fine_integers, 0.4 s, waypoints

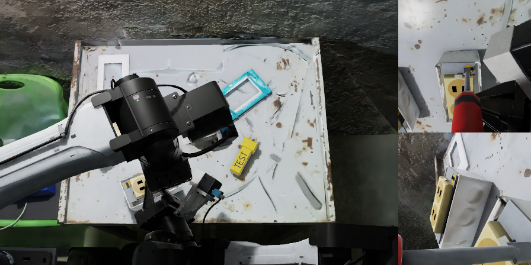R 156 111 719, 84 44 -32, -12 -42 -90, 0. L 167 70 822, 3 0 -100, -94 -33 -3, 22. Camera -1 -8 1504, 31 4 -95, 1 -100 -3
15603,11102,71866,-18658,7550,-9337,0,16707,6952,82192,-25525,18029,-360,2177

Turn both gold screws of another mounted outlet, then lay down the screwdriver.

15534,10934,71187,-18949,7472,-9380,0,16592,6912,83565,-26148,17398,-244,1046
